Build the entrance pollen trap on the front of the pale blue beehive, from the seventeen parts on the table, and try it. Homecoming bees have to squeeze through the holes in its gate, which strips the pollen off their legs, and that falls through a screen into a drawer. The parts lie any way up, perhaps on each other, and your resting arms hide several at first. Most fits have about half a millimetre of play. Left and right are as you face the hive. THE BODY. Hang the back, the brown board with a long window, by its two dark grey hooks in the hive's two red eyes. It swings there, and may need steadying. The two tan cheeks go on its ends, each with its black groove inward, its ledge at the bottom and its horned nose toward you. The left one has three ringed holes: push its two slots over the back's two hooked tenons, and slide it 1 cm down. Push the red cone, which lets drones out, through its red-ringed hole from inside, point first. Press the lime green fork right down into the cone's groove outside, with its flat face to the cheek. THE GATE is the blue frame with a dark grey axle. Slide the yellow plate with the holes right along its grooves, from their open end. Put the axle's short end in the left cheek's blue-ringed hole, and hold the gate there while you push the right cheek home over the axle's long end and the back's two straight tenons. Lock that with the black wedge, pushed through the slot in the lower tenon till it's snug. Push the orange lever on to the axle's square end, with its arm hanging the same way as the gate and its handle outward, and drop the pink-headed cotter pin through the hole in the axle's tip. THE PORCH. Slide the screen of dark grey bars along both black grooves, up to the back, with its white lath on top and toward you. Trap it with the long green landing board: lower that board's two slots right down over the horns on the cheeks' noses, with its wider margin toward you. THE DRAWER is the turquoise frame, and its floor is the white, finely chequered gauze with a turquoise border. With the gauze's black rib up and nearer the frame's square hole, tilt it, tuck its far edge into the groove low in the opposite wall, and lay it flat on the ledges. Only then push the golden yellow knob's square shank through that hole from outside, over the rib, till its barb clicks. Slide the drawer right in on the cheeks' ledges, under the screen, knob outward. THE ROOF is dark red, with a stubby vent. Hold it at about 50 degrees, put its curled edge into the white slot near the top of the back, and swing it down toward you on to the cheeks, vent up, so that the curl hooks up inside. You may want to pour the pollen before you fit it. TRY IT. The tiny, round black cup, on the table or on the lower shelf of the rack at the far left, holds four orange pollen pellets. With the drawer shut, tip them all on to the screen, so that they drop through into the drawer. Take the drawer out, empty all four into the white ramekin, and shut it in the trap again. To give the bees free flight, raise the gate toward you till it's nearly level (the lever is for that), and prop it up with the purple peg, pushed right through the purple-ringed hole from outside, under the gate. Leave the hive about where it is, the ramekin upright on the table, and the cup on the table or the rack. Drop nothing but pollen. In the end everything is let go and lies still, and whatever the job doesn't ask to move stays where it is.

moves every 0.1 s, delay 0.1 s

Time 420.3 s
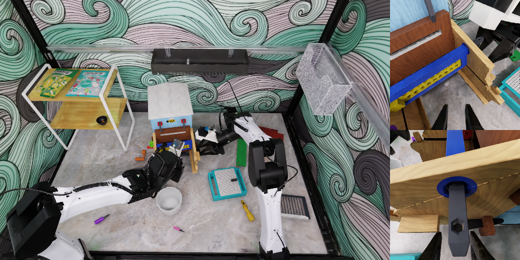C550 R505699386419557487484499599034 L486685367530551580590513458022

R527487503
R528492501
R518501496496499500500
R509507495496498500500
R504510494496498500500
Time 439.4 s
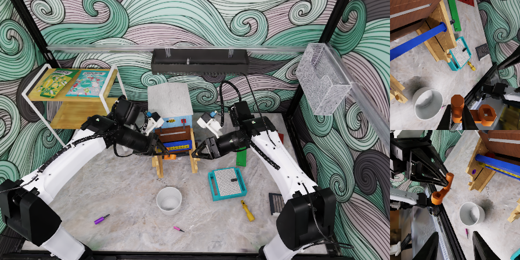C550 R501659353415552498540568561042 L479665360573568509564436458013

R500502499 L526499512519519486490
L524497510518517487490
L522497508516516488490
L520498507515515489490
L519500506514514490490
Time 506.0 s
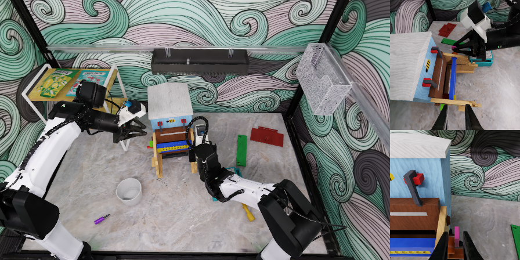C550 R504675386483521596598500518018 L460648370578558524521512403021

R501499496
R502498493
R503497486
R504492482
R504486480
R506483482502502502500
R507488488501503501500
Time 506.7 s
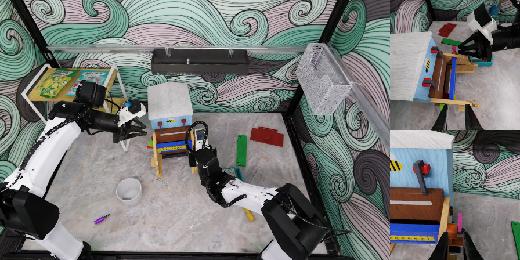C550 R504675380480521596598499520018 L460648370578558524521512403021

R508494490500503500500
R508496490499503500500
R508495488
R507492487
R507492487500503501500
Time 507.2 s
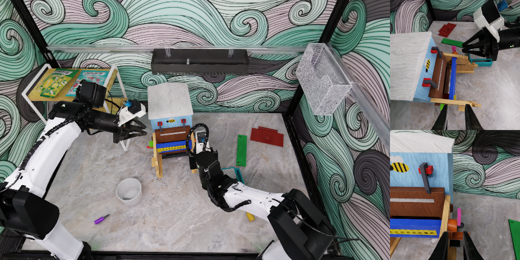C550 R504674377481521596598499520018 L460648370578558524521512403021

R507494491500503501500
R507496494500503500500
R507496496500503500500
R507496496
R506496496
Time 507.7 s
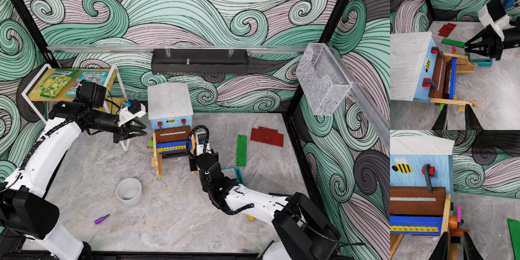C550 R505674376481521596598499520018 L460648370578558524521512403021

R506495497
R505495497
R503497498
hold
hold
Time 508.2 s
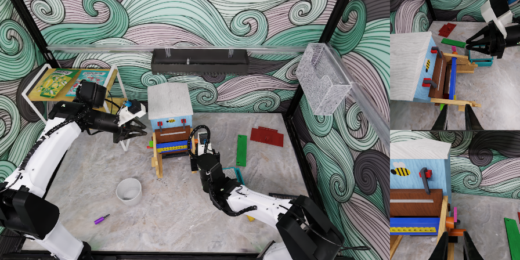C550 R506673375483520596598500517018 L460648370578558524521512403021

hold
hold
hold
hold
R505503503499501499520
R511505506498501497520
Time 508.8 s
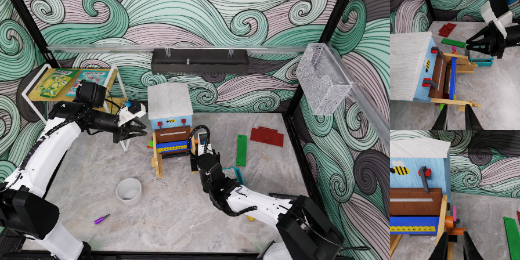C550 R506673375483521596599500517027 L460648370578558524521512403021

R522510510496503494511
R530514513494503491500
R536517514492503490500
R538519513490502489500
R525515507492500491500
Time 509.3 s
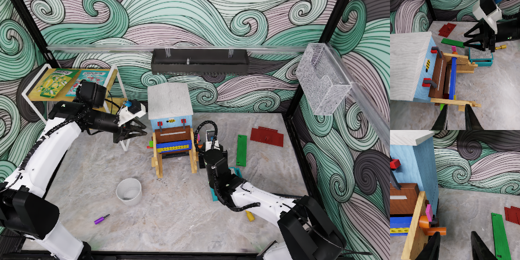C550 R518677380493528596599493509038 L460648370578558524521512403021

R525516505491500491500
R527517504491500491500
R531517505490500491500
R537518504489501491500
R536519501488500491500
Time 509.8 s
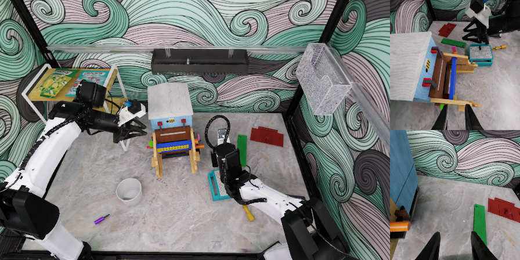C550 R533683382503540592599483504038 L460648370578558524521512403021

R537520500488500492500
R526515499490499494500
R526517496490499495500
R528518494488499495500
R535519493487500495500
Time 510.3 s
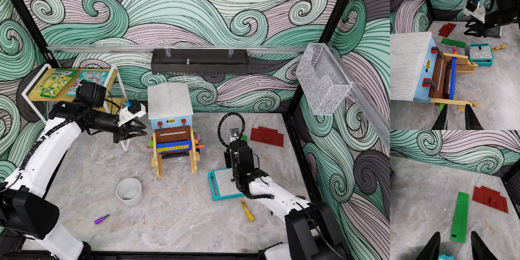C550 R545688382509549586597478503038 L460648370578558524521512403021

R528515494490499496500
R525516491489498497500
R527516489488498498500
R534519486486500498500
R526516488489499498500
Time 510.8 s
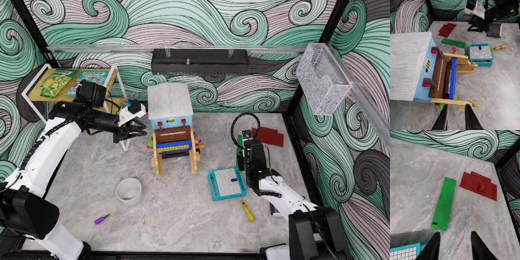C550 R562694378517561577597474499038 L460648370578558524521512403021

R522516485488498499500
R524516482488498500500
R530519478486500501500
R524516482488500501500
R519518479487498502500
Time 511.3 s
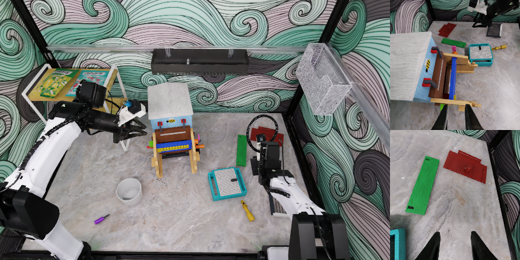C550 R573698373521569569596474498038 L460648370578558524521512403021

R520518476487498504500
R525518471486499505500
R519514477489499504500
R514515474488498505500
R513516470487499507500
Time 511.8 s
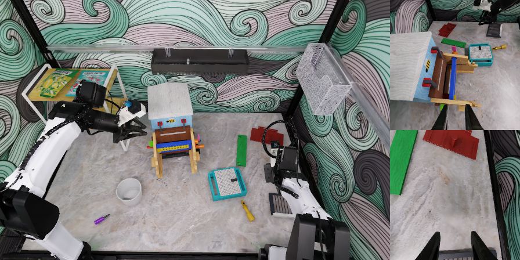C550 R583703364522578559597476497038 L460648370578558524521512403021

R518517464486500509500
R514514470489500507500
R508513469489499509500
R505513465489499512500
R507514461489500513500
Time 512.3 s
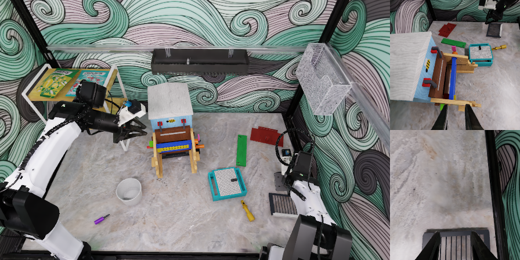C550 R593707351518587546598484492038 L460648370578558524521512403021

R504512467491500512500
R497511471492498512500
R493510474493498512500
R493510475494498512500
R493509477495499511500
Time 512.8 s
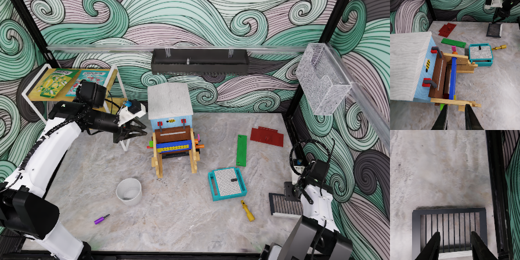C550 R596709342513591539599491488038 L460648370578558524521512403021

R492508480495498511500
R490508485496497510500
R490509489497497509500
R490511493497497508500
R490513494498497507500
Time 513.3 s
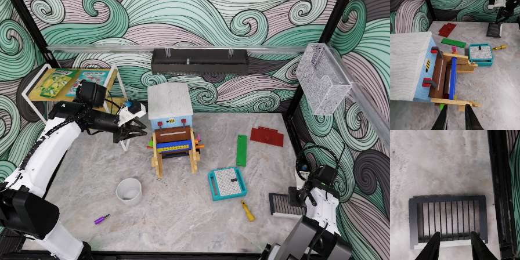C550 R597710338509592537599496486038 L460648370578558524521512403021

R490515496497497507500
R491515498498497507500
R493512500499498506500
R493509499499498505500
R493507499499498505500
